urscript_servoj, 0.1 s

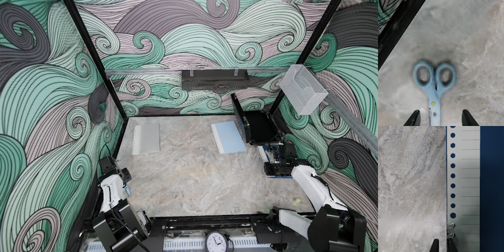R joints -10 66 42 -47 -5 -8, 240 -336 97, 32 3 -95, -4 -100 -4, 7. L joints 35 68 38 -34 2 1, 221 453 76, 36 21 -91, 55 -83 3, 40. Camera -103 95 889, 64 -1 -76, -2 -100 -1
servoj([-0.1796, 1.1553, 0.7379, -0.8186, -0.0931, -0.1380]) # right
rq_move(237) # right
servoj([0.6033, 1.1901, 0.6556, -0.5924, 0.0323, 0.0221]) # left
rq_move(146) # left

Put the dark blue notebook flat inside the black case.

servoj([-0.2493, 1.1645, 0.7946, -0.7987, -0.1683, -0.2695]) # right
rq_move(255) # right
servoj([0.6068, 1.1994, 0.5869, -0.5779, -0.0040, 0.0213]) # left
